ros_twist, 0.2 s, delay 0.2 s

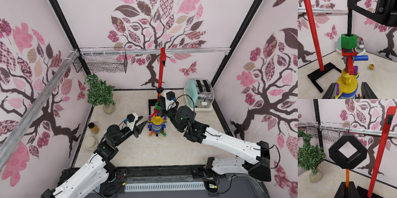R 289 -8 405, 90 44 2, 44 -90 2, 3. L 222 91 297, 64 -77 -3, -77 -64 -1, 34. Camera -127 63 894, 65 -1 -76, -3 -100 -1

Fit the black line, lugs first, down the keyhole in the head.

right_twist: {linear: {x: -0.009, y: 0.025, z: -0.004}, angular: {x: -0.02, y: 0.01, z: -0.52}}
right_gripper: {position: 0.000}
left_twist: {linear: {x: 0.000, y: 0.000, z: 0.000}, angular: {x: 0.00, y: 0.00, z: 0.00}}
left_gripper: {position: 0.035}
